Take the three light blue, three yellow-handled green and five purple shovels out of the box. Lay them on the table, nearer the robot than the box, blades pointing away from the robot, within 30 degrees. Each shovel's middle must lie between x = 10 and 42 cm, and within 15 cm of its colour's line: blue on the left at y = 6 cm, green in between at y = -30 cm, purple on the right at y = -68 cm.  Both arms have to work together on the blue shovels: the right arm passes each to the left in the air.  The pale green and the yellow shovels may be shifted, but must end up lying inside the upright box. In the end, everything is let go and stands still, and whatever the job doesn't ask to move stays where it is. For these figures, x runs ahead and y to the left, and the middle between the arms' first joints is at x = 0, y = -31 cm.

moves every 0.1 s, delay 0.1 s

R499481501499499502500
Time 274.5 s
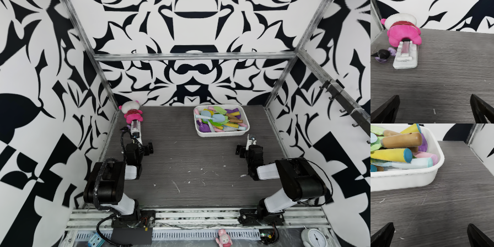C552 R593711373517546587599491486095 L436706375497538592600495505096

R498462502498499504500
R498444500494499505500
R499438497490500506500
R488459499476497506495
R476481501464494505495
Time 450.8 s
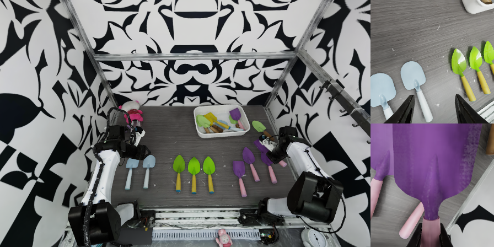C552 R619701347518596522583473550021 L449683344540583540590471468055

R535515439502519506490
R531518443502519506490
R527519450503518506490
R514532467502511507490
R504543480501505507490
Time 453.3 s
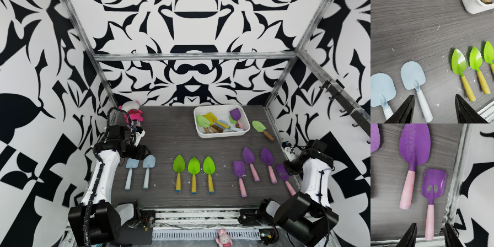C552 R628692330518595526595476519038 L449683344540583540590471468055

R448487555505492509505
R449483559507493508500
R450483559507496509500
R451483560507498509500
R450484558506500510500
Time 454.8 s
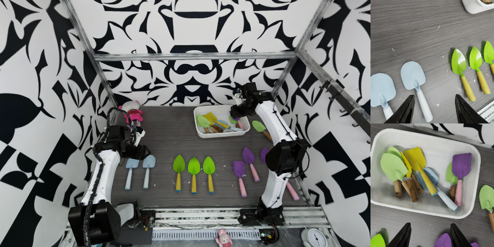C552 R570671401490588546597497526052 L449683344540583540590471468055

R497507504496504501500
R503510495495503500500
R502509496497501500500
R501508498
R500507498
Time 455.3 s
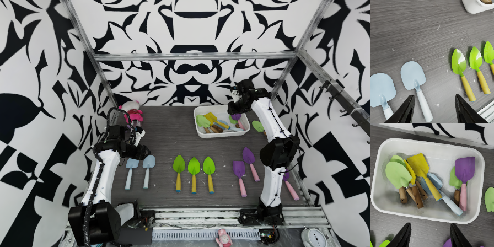C552 R567670404489589545597500522052 L449683344540583540590471468055

R500506498
R500506499
R500506499
R499506498
R500506498
R500506499
R500506499
R499506499
R499506499
R500506499
R505514499496492497500
R510522499493483493500
R517535500490472488495
R521545501488464485495
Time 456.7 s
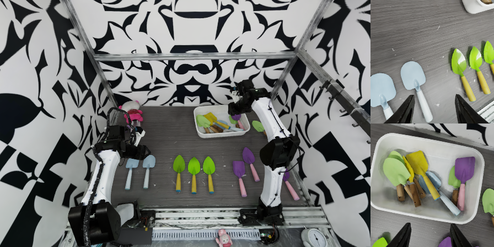C552 R569672404490590543596497529051 L449683344540583540590471468055

R522552499487457485492
R521553498487452485495
R518555500489452488493
R516558503490453491495
R506560504492465495500
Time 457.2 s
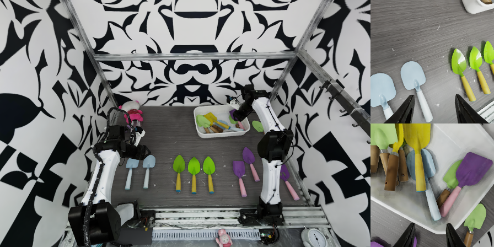C552 R579690406492596526570487570040 L449683344540583540590471468055

R497560505494476498500
R493538502497486499500
R495519501498493500500
R496508500499496500500
R496507498498497501500
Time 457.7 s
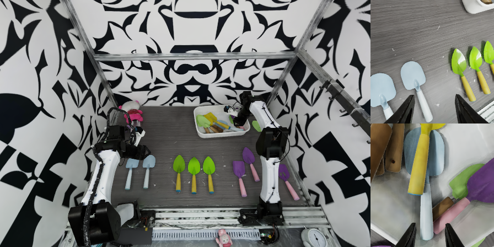C552 R582703408493598520553487584039 L449683344540583540590471468055

R496507498498497501500
R496508497498497501500
R496508497498497501500
R496508497498497501500
R496508496497497501500
R496508495497497501500
R496508495497498501500
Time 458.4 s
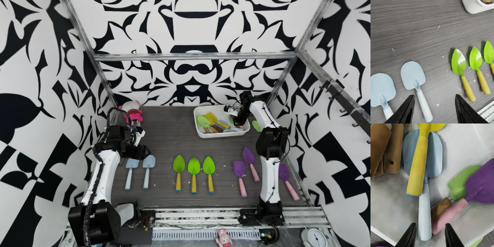C552 R582703409493597521553486584039 L449683344540583540590471468055

R496508496497498501500
R496508495497498501500
R496508495497498501500
R496508495497498501500
R492516497495499498500
R488523498494500495500
R487535501494500495500
R490546500494501497500
R496545500495501498500
R500541501497501499500
R499536503
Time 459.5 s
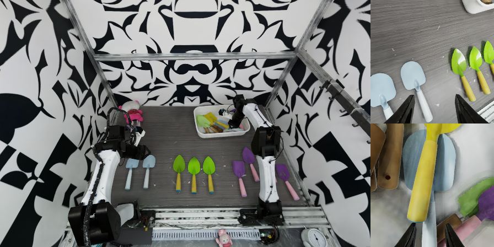C552 R577712410496598518551487585039 L449683344540583540590471468055

R499534503
R499527502
R500521500
R499516501499501501462
R498515500499501502462
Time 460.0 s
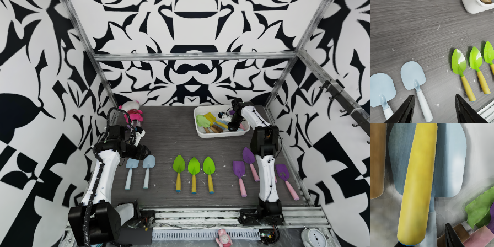C552 R578719411498599517551487585039 L449683344540583540590471468055

R498514501499501502482
R498514500499501502481
R497514500499501502481
R501497506506502498490
R506480511513504494490
R510474515518507489490
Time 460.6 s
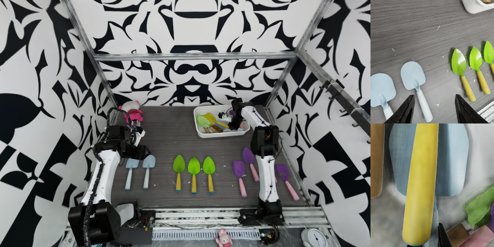C552 R578720411499599517551486585020 L449683344540583540590471468055

R514468518522508486490
R515458520523509485490
R515449521524509485490
R510432518519507490490
R507420513514505494490
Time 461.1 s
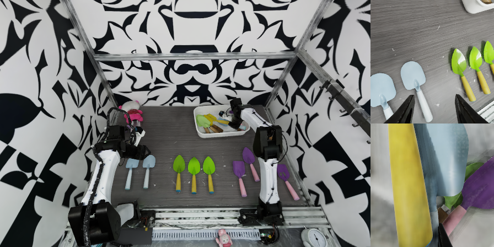C552 R583713414518592534552462576020 L449683344540583540590471468055

R504429508508503497490
R501444504503502499490
R500473495498501500490
R501496491495500501490
R501514490493499501490
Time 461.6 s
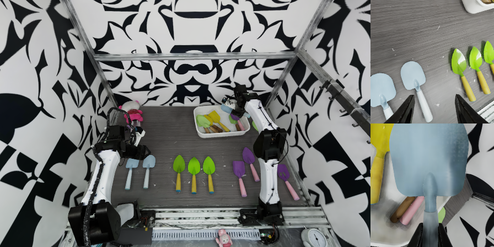C552 R584689419521587545553451569020 L449683344540583540590471468055

R500515493494499501490
R499513496496499501490
R498512497497499501490
R498512498
R498511498
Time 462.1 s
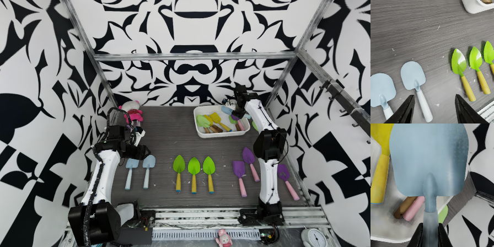C552 R584690418521588543553453571020 L449683344540583540590471468055

R498508500
R498508500
R499508500
R499508500
R498508500
R498508500
R498508500
R498508500
R498508500
R498508500
R480498491504503511490
R462488483510507521490
R446477472514512532490
R433457473521516540490
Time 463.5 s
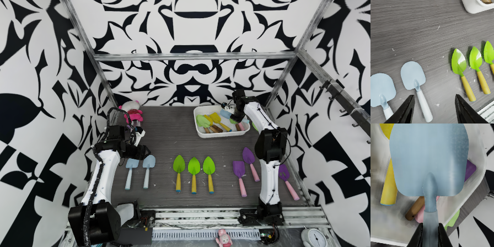C552 R580696411517591538559460570020 L449683344540583540590471468055

R427447476522518547490
R427452477519520551490
R427460475513519554490 L504492496503492492500
R426465472507517555490 L508484492506485484500
R423464469501514556490 L513477487507477475500
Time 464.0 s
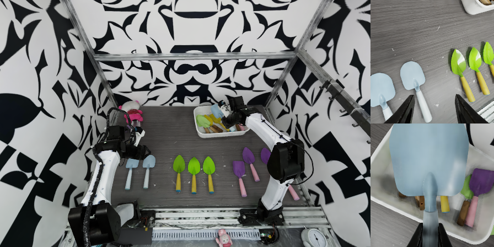C552 R558685397486584552585482550020 L449683344540582540591471469055

R422458469499512557490 L514472487506472468500
R422455467494509557490 L516471488503471461500
R423454464490506556490 L517471488501472457500
R424453463485502555490 L518469488499475453500
R424454460481499553490 L519466487498478451500
